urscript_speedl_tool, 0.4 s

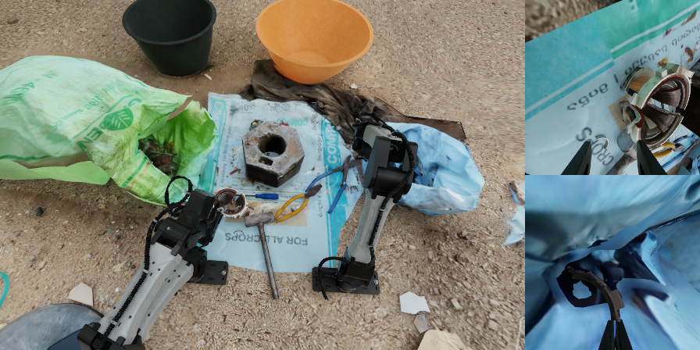R 489 841 505, 80 55 -22, -20 -10 -97, 2. L -129 815 304, 18 87 46, 39 -50 78, 40. Camera 894, 2 87 50, 100 -2 0

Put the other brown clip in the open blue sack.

speedl(in_tool([0.002, 0.001, 0.002, 0.00, 0.00, 0.00]), a=5) # right
rq_move(190) # right
speedl(in_tool([-0.036, 0.003, 0.006, -0.06, 0.13, -0.16]), a=5) # left
rq_move(162) # left
